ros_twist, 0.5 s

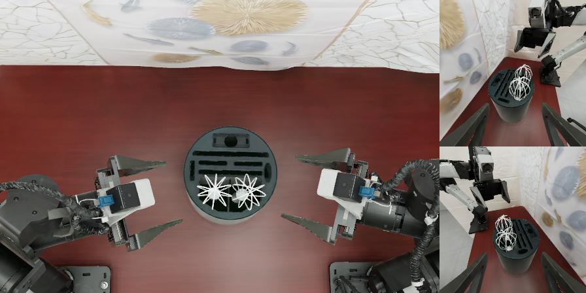R 159 -111 280, 26 92 -28, 96 -28 -2, 81. L 154 76 279, 25 -91 -32, -96 -27 0, 80. Camera 108 -1 954, 16 0 -99, -2 -100 0

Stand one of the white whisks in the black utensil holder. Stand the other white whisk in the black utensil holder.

right_twist: {linear: {x: -0.008, y: -0.077, z: 0.015}, angular: {x: -0.24, y: 0.06, z: -0.42}}
right_gripper: {position: 0.094}
left_twist: {linear: {x: -0.003, y: 0.069, z: 0.013}, angular: {x: 0.21, y: 0.08, z: 0.42}}
left_gripper: {position: 0.094}
